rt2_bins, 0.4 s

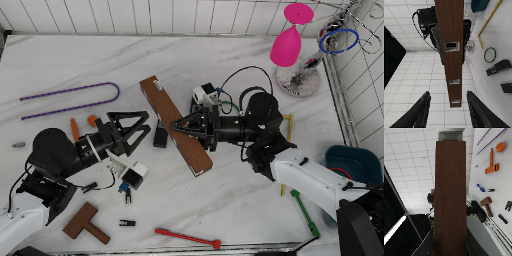R 278 -2 249, 1 100 -3, -8 -3 -100, 32. L 287 67 259, 50 -87 0, 0 0 -100, 59. Camera 0 11 849, 42 -7 -90, -3 -100 6

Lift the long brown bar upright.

0 128 128 128 128 128 128 200 128 128 128 128 128 128 89
